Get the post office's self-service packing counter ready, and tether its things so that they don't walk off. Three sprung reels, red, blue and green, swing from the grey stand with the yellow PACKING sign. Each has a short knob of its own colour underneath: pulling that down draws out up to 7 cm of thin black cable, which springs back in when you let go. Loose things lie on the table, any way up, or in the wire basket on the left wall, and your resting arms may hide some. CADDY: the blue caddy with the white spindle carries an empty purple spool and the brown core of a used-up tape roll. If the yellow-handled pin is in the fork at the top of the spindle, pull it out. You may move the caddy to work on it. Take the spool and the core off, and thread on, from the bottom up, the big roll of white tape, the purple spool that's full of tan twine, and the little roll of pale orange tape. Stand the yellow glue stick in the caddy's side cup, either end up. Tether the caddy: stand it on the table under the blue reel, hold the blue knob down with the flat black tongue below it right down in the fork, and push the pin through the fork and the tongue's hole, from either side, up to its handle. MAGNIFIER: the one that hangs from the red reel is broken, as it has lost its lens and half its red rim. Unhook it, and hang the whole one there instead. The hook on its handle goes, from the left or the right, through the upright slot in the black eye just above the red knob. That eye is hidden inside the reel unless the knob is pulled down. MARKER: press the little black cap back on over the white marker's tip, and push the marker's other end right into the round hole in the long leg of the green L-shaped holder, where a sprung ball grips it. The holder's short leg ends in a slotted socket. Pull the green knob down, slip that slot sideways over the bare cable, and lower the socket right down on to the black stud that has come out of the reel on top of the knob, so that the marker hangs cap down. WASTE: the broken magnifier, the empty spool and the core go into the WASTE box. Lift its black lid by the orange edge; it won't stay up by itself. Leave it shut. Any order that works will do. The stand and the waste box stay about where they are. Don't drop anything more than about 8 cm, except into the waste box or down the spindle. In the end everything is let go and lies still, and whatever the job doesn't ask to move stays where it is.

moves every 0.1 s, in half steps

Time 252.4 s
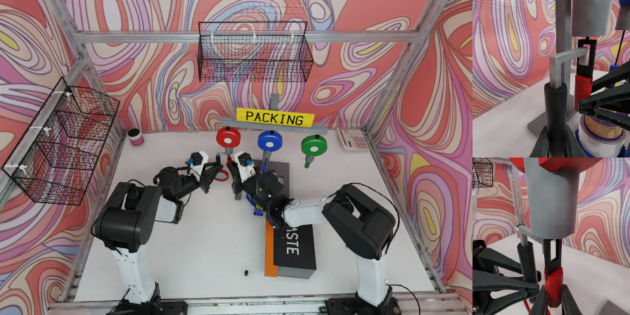C551 R497671388439503579579500561014 L490676390579499561561500421014

L498504501
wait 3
L504502500
L512502500
L510502501
L509502499
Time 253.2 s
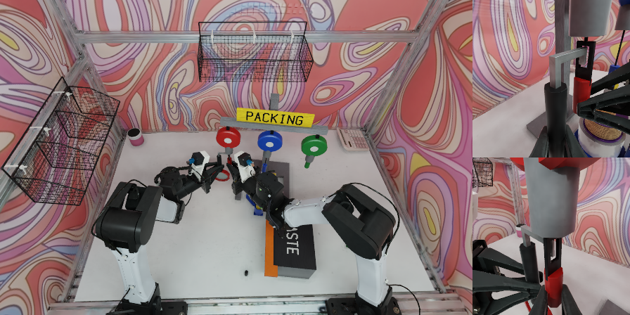C551 R497671388439503579579500561014 L491676390580500561561501420014

L512504500
L517504497
L515504498
L511504498
L503504501
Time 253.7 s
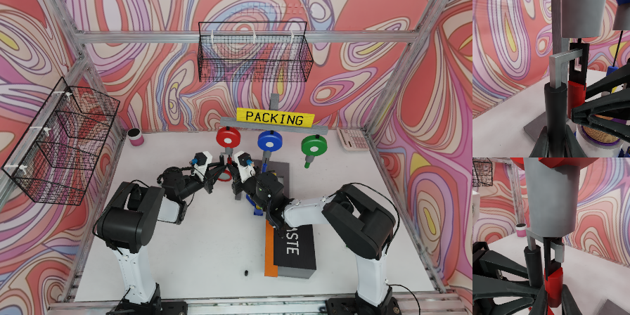C551 R497672388439503579579500561014 L493676389580500561561501420014

L501504502
L503504501
L503504501
hold
hold
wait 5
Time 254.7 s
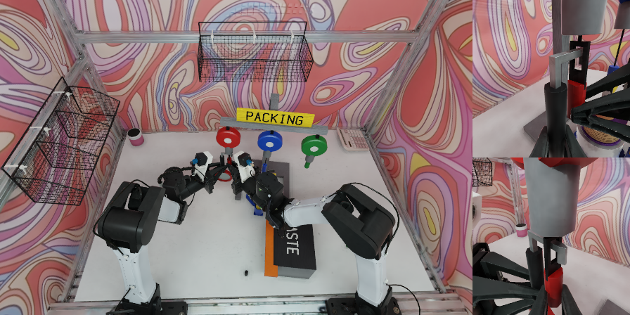C551 R497672388439503579579500561014 L493676390579500561561500421014

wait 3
R500482500 L499488498
R497468499499500498490 L499478498
R499464498 L499480498
R500460496501500502490 L499480498
R504466495 L499476498
